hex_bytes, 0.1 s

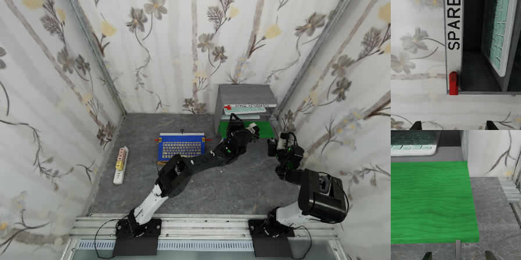R 448 730 511, -3 26 96, 100 1 3, 39. L 195 586 546, -2 0 100, 0 100 0, 49. Camera 878, 1 78 63, 100 -2 0

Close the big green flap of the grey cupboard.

800800800802806809A628008008008008008007AB
